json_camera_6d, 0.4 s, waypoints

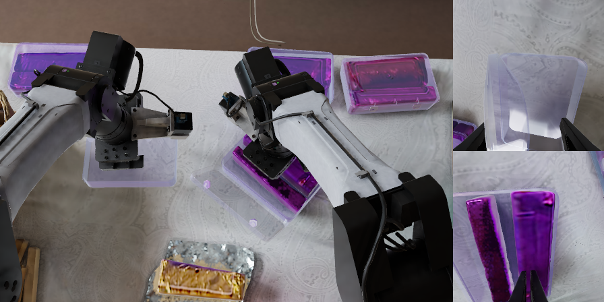R 91 8 820, 12 27 96, 68 -72 12, 6. L -156 -16 814, 12 22 97, 5 97 -23, 73. Camera 816, 0 -40 -92
{"right": {"position": [0.091, 0.008, 0.820], "rotation": [-0.724, -0.635, 0.271, 0.680, -0.724, 0.121], "gripper": 0.006}, "left": {"position": [-0.156, -0.016, 0.814], "rotation": [0.992, -0.077, -0.101, 0.052, 0.973, -0.226], "gripper": 0.073}}

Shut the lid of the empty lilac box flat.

{"right": {"position": [0.094, 0.013, 0.833], "rotation": [-0.719, -0.634, 0.286, 0.683, -0.721, 0.119], "gripper": 0.006}, "left": {"position": [-0.160, 0.014, 0.814], "rotation": [0.996, -0.084, -0.039, 0.068, 0.951, -0.303], "gripper": 0.074}}
